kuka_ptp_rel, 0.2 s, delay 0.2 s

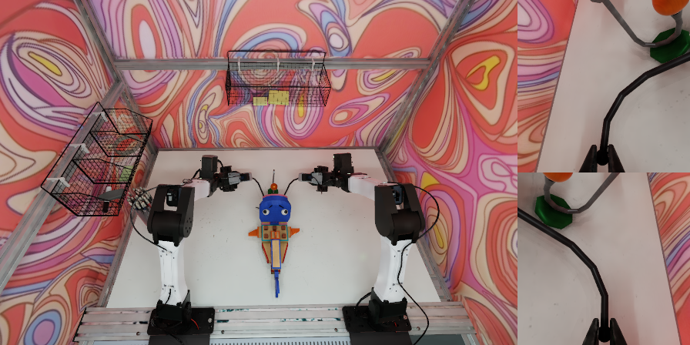R joints 6 123 80 -4 -38 -80, 511 -143 69, 47 68 -57, 81 -6 59, 10. L joints -8 124 78 7 39 74, 521 129 72, 51 -70 -49, -77 -12 -63, 10. Camera -116 69 891, 63 -1 -78, -1 -100 0

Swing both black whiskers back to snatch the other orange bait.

R: PTP_REL {A1 0.54, A2 3.15, A3 5.90, A4 -3.53, A5 -1.14, A6 -1.84}
R: GRIP(3.9)
L: PTP_REL {A1 -0.52, A2 3.06, A3 5.94, A4 -3.98, A5 1.35, A6 2.26}
L: GRIP(4.1)
